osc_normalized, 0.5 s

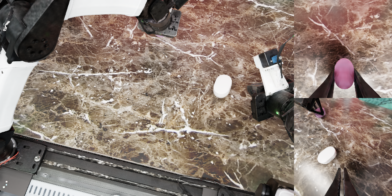R 274 -245 58, 60 43 -68, 57 -82 -2, 5. L 431 14 27, 48 0 -88, -1 -100 -1, 41. Camera -94 -70 700, 40 10 -91, 23 -97 0

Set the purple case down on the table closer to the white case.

[-0.022, -0.058, -0.087, 0.277, -0.199, 0.400, 0.89, 0.003, 0.005, -0.012, 0.000, 0.000, 0.000, 0.18]
